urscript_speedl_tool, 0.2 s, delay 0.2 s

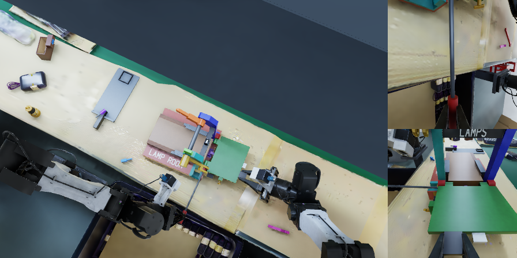R 155 989 131, -86 35 38, 40 0 92, 22. L -40 1003 13, 71 70 -5, 66 -69 -29, 11. Camera 1053, 0 96 27, 100 0 0

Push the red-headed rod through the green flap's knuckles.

speedl(in_tool([0.000, 0.000, 0.000, 0.00, 0.01, -0.01]), a=5) # right
rq_move(255) # right
speedl(in_tool([-0.019, 0.005, -0.005, 0.00, 0.01, -0.01]), a=5) # left
rq_move(255) # left
